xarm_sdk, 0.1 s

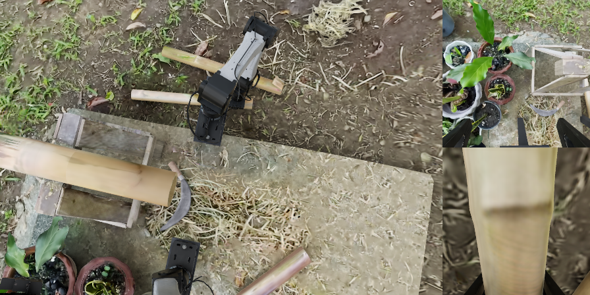R -55 -419 66, 6 7 -100, 9 -99 -6, 49. L 277 288 805, 47 -1 -88, -1 -100 0, 95. Camera -75 3 1472, 3 -15 -99, -98 -20 0
right.set_servo_cartesian([-54.6, -419.2, 66.2, -176.3, -3.8, 4.8])
right.set_gripper_position(441)
left.set_servo_cartesian([277.2, 288.2, 804.9, 179.8, -28.0, -0.4])
left.set_gripper_position(850)

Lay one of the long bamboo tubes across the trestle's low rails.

right.set_servo_cartesian([-42.3, -434.3, 117.1, -178.5, -5.7, 2.5])
right.set_gripper_position(60)
left.set_servo_cartesian([277.2, 288.1, 804.9, 179.8, -28.1, -0.4])
